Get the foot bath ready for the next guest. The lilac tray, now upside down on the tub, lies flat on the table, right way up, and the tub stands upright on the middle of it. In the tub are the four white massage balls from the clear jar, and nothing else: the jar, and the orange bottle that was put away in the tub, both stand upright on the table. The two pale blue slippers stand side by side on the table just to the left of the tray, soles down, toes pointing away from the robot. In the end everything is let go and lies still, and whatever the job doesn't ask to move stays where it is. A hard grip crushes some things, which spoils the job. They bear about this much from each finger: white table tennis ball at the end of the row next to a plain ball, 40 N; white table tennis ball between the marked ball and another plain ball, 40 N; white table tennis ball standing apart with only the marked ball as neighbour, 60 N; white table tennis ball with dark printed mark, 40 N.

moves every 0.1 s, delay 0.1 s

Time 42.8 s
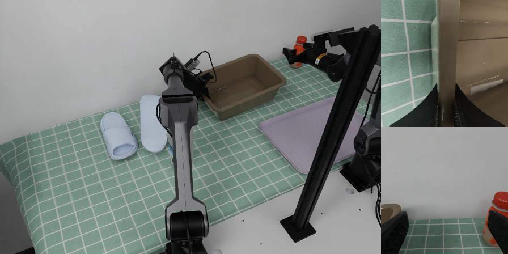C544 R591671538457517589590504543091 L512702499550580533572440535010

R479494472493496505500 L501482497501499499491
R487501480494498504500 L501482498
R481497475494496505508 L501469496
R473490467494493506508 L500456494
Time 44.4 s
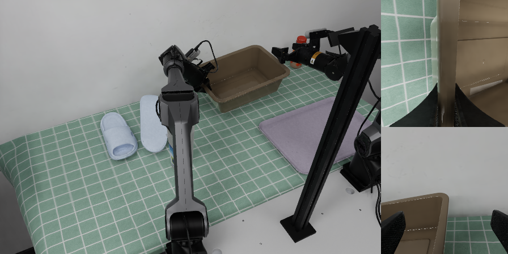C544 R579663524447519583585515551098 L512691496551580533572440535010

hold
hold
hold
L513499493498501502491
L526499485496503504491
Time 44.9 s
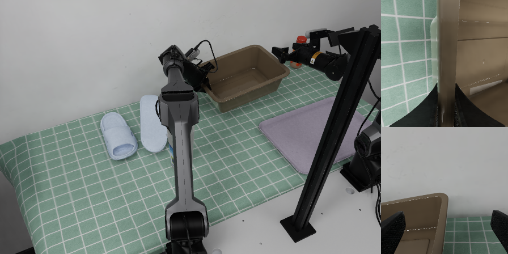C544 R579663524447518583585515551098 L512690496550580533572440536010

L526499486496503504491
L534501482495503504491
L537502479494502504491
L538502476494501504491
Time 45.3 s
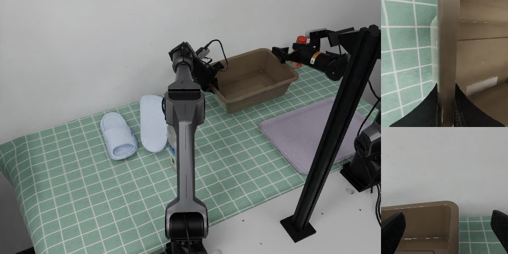C544 R579663524447518583585515551098 L521688491547584528576446536010

L540501477495500504491
L540500477496500503491
L539499477496499503491
L539500477498499503491
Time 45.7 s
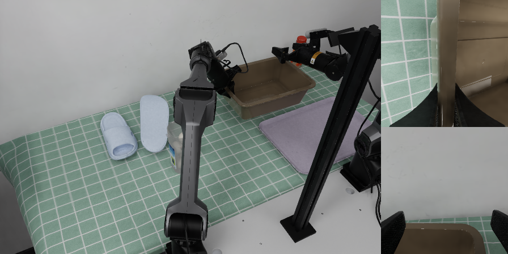C544 R579663524447518583585515551098 L534687483544587523578451538010

L539500476499499503491
L539500477499499503491
L526501485
L525501485
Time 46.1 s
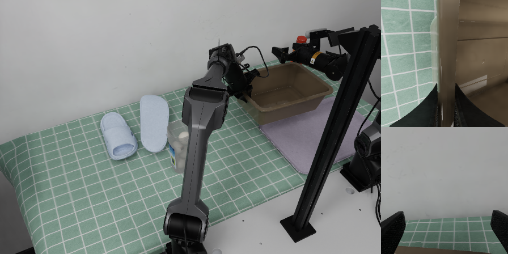C544 R579663524447518583585515551098 L547686476541589521579454539010

L528502482501499502491
L532501479502498502491
L538501476503499501491
L539501475504499501491
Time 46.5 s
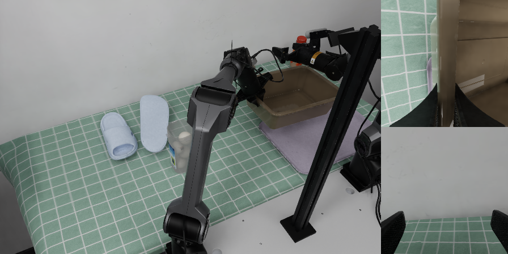C544 R579663524447518583585515551098 L556685469540589522580455540010

L538502476504499501491
L525502485503499500491
L524504485503499500491
L527505483504499499491
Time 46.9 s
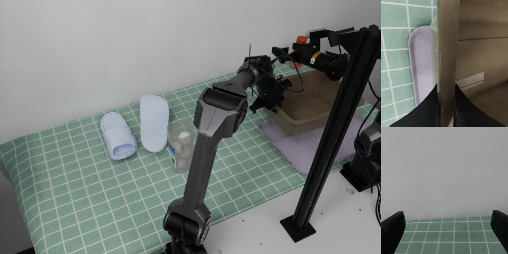C544 R579663524447518583585515551098 L567685462539589524580454539010

L532505479505498498491
L526504485504500499491
L524511486504500498491
L525518485504500498491
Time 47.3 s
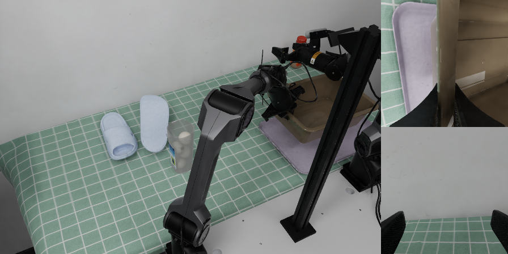C544 R579663524447518583585515551098 L576686455541587527579451538010

L523521486504499498491
L517523490503500499491
L510526497
L504525502
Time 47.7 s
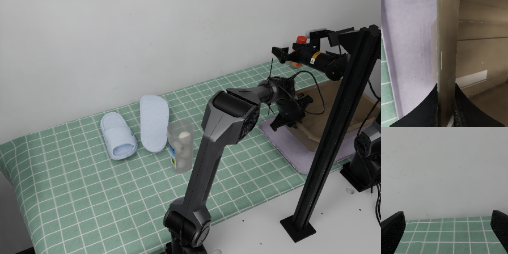C544 R579663524447518583585515551098 L581692451542586529578449537010

L502525503
L502522502
L502519501
L501515501501500501531
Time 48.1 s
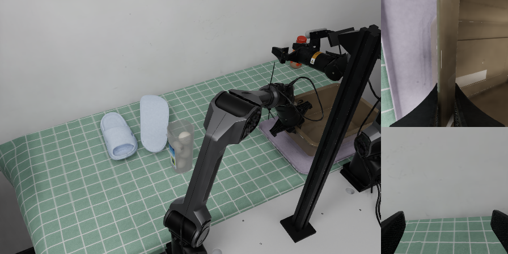C544 R579663524447518583585515551098 L581697451542586530577449538010

L500513500501500501531
L500512500500501501522
L499513498
L495507493498502503500
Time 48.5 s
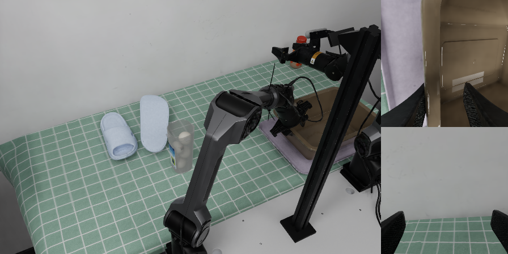C544 R579663524447518583585515551098 L582697452544584531576447537039

L491501491499502503500
L485489486498501503500
L479481484499501503500
L481485486499501503500
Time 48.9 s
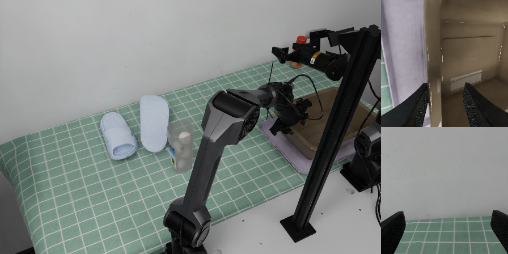C544 R579663524447518583585515551098 L579690449544584531576446537039

L473493495496498505500
L463502502492495507500
L456507505490492508500
L454507509491491507508
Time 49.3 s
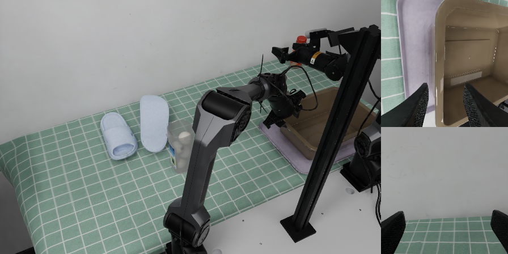C544 R579663524447518583585515551098 L570684450541586530574449544039

L456508512491490506508
L456509513491489506500
R493503492498498499500 L455510513491488506508
R485506483496497499500 L454511513491488506508
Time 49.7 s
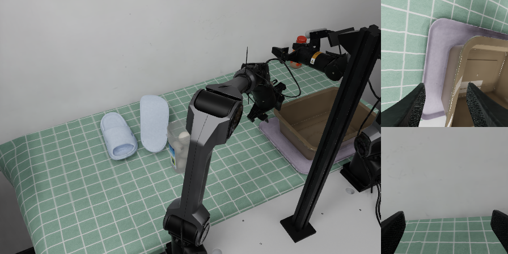C544 R579664523447519583585515551098 L557682456535589529568455557050

R480508476494495499500 L454511513491488505500
R475508471494493498500 L454511512492488505509
R473508469494492498500 L455513511492488505508
R471509468493492499500 L455514510491488505500
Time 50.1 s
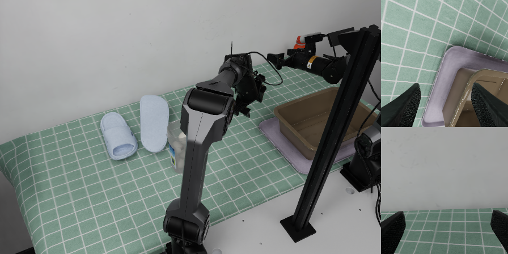C544 R571667515441525577581516557098 L542680461529591529559459569061

R480506478495495500500 L468515505492492504500
R480506478496495499500 L468516505492492504508
R477506475497493499500 L464517506492491504508
R472508470497491498500 L458517507492489504500
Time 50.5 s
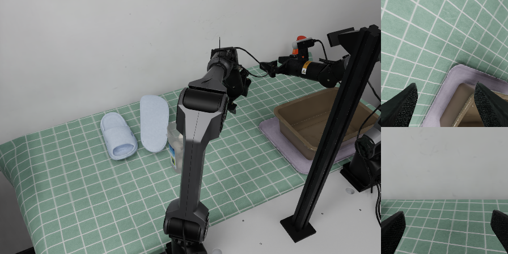C544 R563670507435529571576518562098 L532679465526592529551462577068

R480506478498493498500 L467517504493491504500
R480505478498493498500 L467517503493491503508
R477506474498492498500 L463517503492490503508
R471508469498491498500 L457517504492488503505
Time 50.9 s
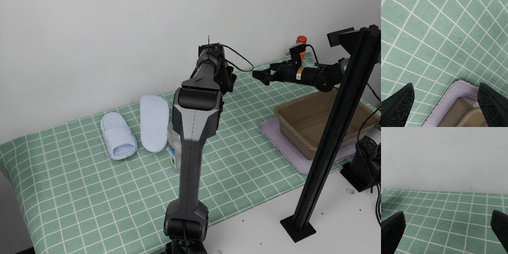C544 R555672499429532563570518569098 L521679467521593530541464584075

R480506477499493499500 L467517502492491503500
R480506478499493499500 L467518501493491503508
R477508474499492498500 L463518501492490502508
R472509468500490498500 L457518501492488502505
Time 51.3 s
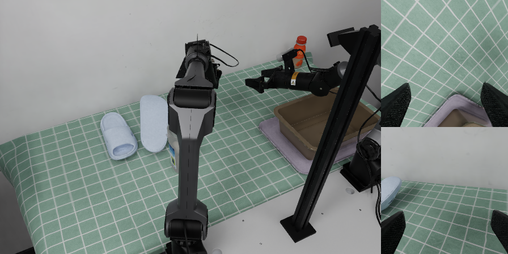C544 R548674490424533556563517575098 L510678470518594530530466589083

R480507477500493499500 L466518499493491502500
R481507477500493500500 L466519498493490502508
R478506473500492500500 L463519497492489502508
R473507467501490500500 L457519497492487502505
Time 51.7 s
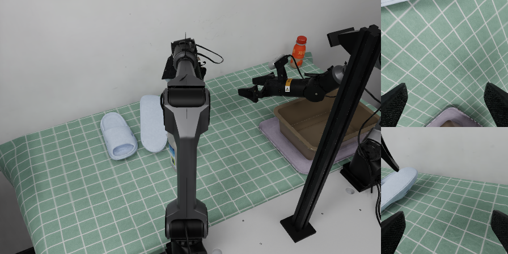C544 R541677482420535549556516581098 L499678471514594530518468593090

R480505476501493500500 L466519496492491502500
R481504475501494500500 L466520494492491502508
R480505471501493500500 L463521493492490501508
R476506465501491500500 L457522492491487501505
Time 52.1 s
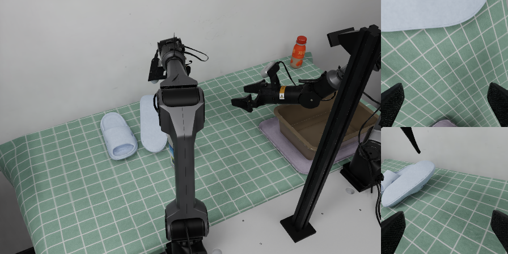C544 R534679472416535542549515586098 L487679471511595529506470595098

R482504475501494501500 L467521493492490501500
R483503475502494501500 L468521490492491501500
R480503471502494502500 L465522488491490501500
R477504465502493502500 L459523487491488501500
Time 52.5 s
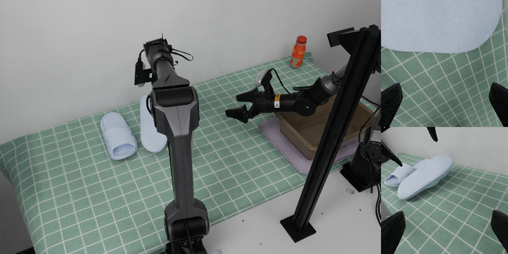C544 R528682463413535535541513590098 L476680470507596528494473596099

R483501475502495501500 L468523488491491501500
R483500475502495502500 L468523486491491501500
R480499471503495503500 L466524484491490501500
R477501464503494503500 L460525482490488501500
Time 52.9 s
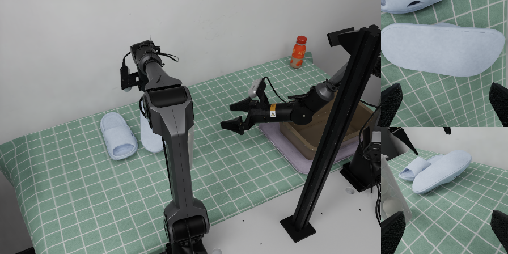C544 R523684452411535529535511593098 L465682467504597525482476595099

R482498474503496503500 L469523485491491501500
R482498475503497503500 L470523482491492500500
R479499471504497503500 L468524479491491501500
R477500467505496504500 L465524477490490501500
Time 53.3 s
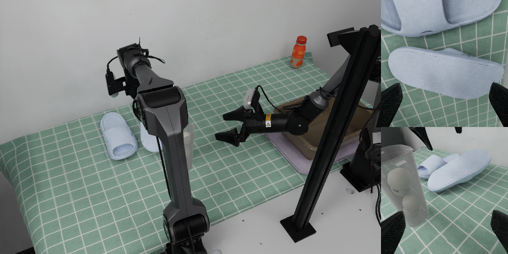C544 R517686443409533526530508595098 L455683464500597522471479593099

R482498475504497503500 L472524480490492500500
R485497479503498503500 L477524481490494500500
R485497481503499503500 L480522482491496501500
R486498482503499503500 L481520482492496501500
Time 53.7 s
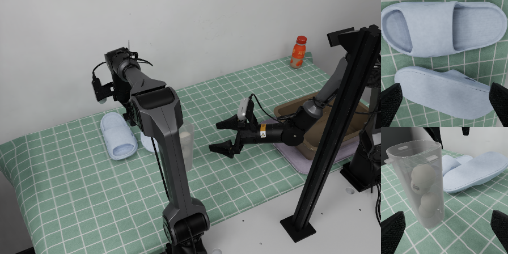C544 R512688435408530524526504596098 L446685459497598518463482591099

R487497484503499503500 L483520484492497501500
R489496487503499503500 L486520485492497500500
R490496489502499503500 L489520486493498500500
R491496490501500503500 L491520487493498500500
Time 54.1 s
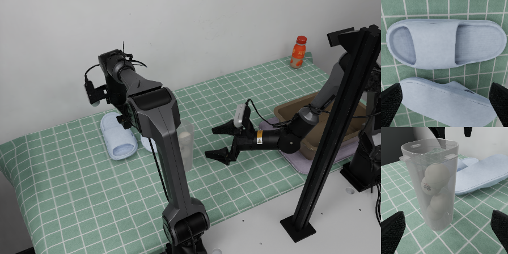C544 R510688430407528524525501597098 L441686457495598517460483590099

R492496490501500503500 L492520487493498500500
R492496490 L492520487493498500500
R492496491501499502500 L491520487492498499500
R493495493 L493520488493499499500
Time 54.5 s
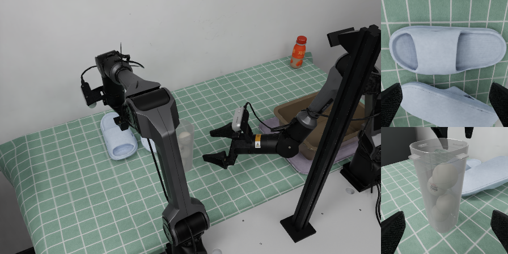C544 R508689428407527524525500597098 L439686455494599516458483589099

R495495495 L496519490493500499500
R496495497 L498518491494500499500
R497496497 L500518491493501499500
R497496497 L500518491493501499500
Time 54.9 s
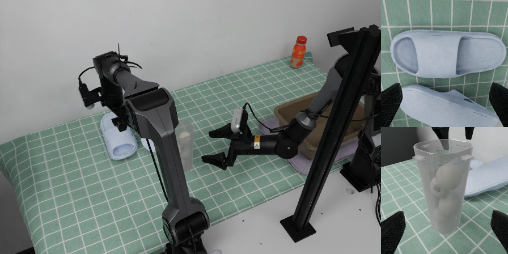C544 R508689427407527524525500597098 L438686455494599516457483589099

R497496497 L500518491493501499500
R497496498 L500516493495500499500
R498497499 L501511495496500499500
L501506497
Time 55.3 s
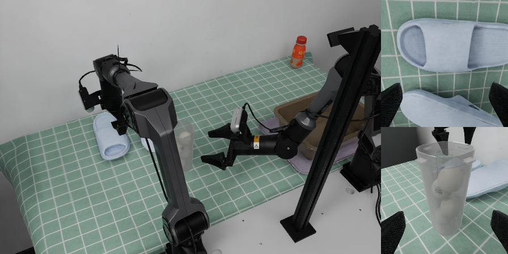C544 R507688427406526524524500597098 L438690453495599511457488590099

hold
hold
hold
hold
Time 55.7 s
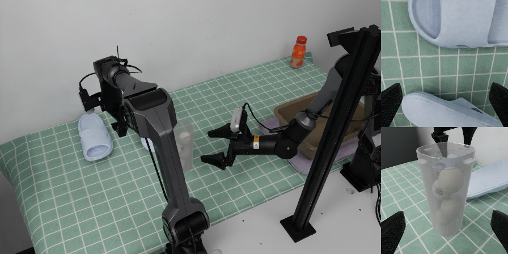C544 R507688427406526524524500597098 L438691453495599510457488590099

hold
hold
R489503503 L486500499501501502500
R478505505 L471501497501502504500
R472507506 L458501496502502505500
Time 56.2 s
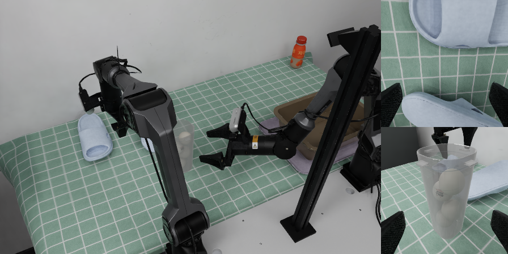C544 R504688427406525524525501597098 L436692452495599510457489590099

R473509507 L451500496503503505500
R477510506 L455499498504503504500
R478510506 L464511501503503502500
R478510506 L473523504
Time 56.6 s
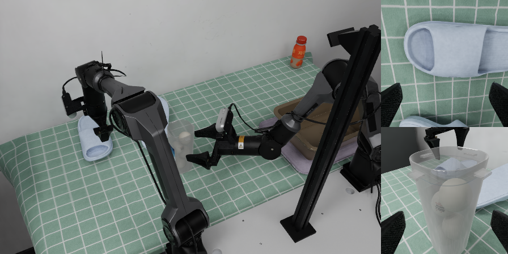C544 R495690429406524524525501597098 L422694449491599510459487590099

R480510506 L483531507501502500500
R483509505 L490532509
R487508504 L493526510
R489507504 L495520510
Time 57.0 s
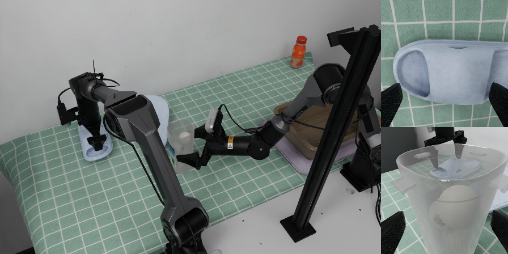C544 R488691430406525524525501597098 L418705450492599509460489591099

R494505503501499499460 L497515508
R497504502501499499460 L498512507502501500500
R500504502501499499460 L499507506502501499460
R500503502501499499460 L499503506502501500460
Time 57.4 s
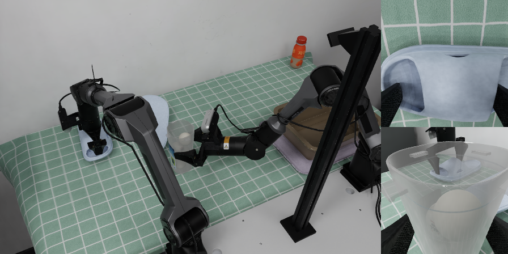C544 R487692430406525524525501597075 L417710450492599509460489591085

R500503502501499499460 L499500506502501500460
R500503502501500499460 L499498506503500500460
R500503502 L499498506503500500460
R501503502 L499498505502501500460
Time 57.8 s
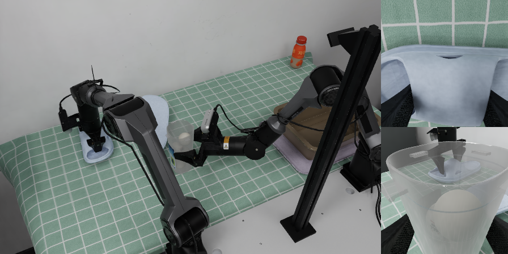C544 R487692430406524523524500597075 L417710450493599509460489591066

R501503502 L499498505502501500460
R501503501 L499498504
R501502501 L499499503
R502494501 L499499502
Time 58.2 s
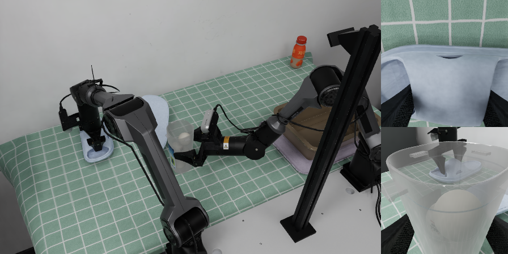C544 R487692430406524523524500597075 L417710451493599510461488591066

R503485501
R506470501 L499490500
R508455500 L499480500
R506459499 L499475499501500501490
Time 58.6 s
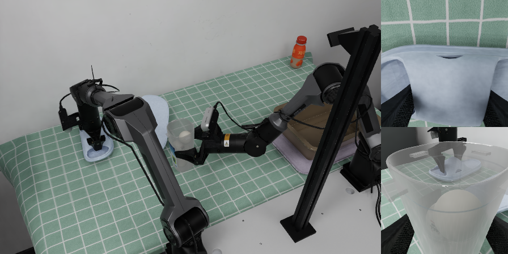C544 R488688431407527524524498597075 L417709452493599511461487591066

R504472498498500503490 L500473498
R502486498 L501474497
R502491498 L500476498
R501491498 L500479497
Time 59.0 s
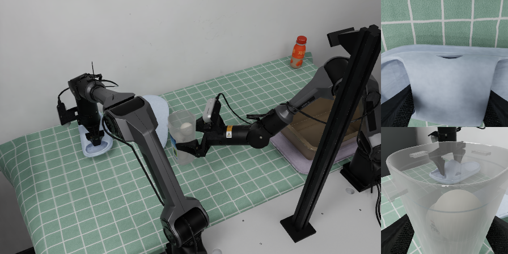C544 R488683431407527524524498597075 L417703452493599511461487591066

R501490498 L500481497
R501491498 L500481497501499501490
R500493498 L499481497
R500497498 L499481497
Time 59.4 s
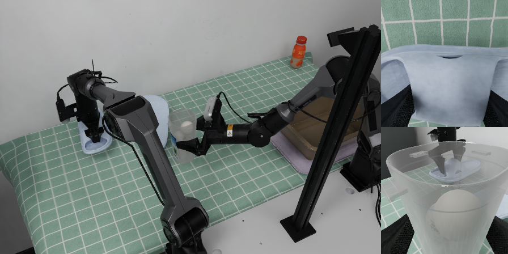C544 R489681431406526524524500597075 L417700452493599512461486591066

R500499498 L499484497
L500487497
L500489497
L500490497
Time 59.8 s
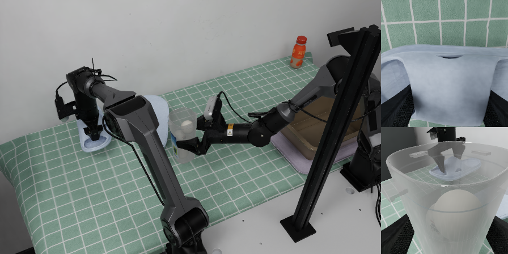C544 R489681431406525524525500597075 L417699452492599512461486591066

L500490497
L500490497
L499492497
L499496498
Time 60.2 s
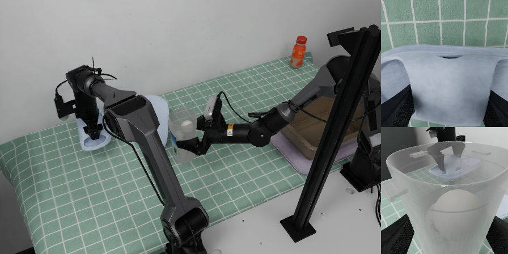C544 R489681431406526524525500597075 L417697452492599513461485591066

hold
hold
hold
R513494506502499494490 L505498498501506500490
R525489512503497489490 L510497496502513500490
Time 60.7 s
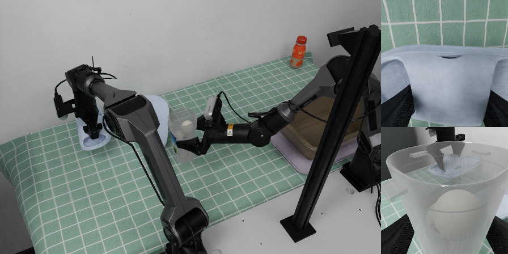C544 R490680431406526523524500597075 L417696452492599512461485591066

R522491510503497490490 L509498497502512500490
R525493513504497489490 L510500499503513500490
R530494513505496487490 L511500499503513500490
R537493515506495485490 L513500498504516500490
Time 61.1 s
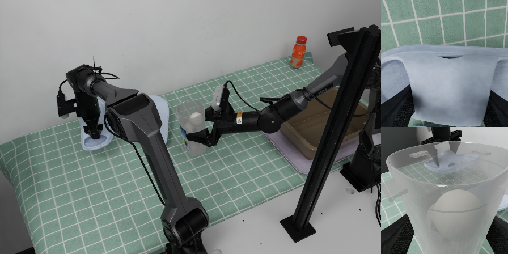C544 R498675435409536521521495598075 L421694450495599515474484595066

R539492515506495486490 L514499498504517500490
R540493515507495487490 L514499498504517500490
R540494514507494487490 L515499498504517500490
R541494514507495488490 L516499498504516501490
